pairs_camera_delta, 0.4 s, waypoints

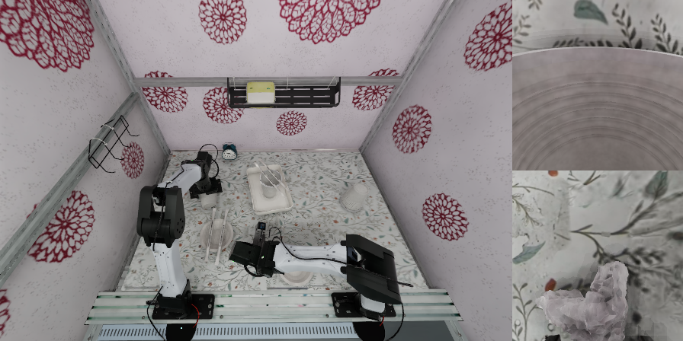R -11 317 740, -17 23 96, 97 20 12, 49. L -227 109 891, -5 49 87, 97 -19 17, 91. Camera 800, 0 -64 -77

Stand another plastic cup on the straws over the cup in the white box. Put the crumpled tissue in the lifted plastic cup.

R: position x=+0 y=+0 z=+3 rotation rx=+0.7 ry=-0.1 rz=-0.6 grip=+1 | L: position x=-2 y=-4 z=+6 rotation rx=+1.2 ry=+0.1 rz=-0.1
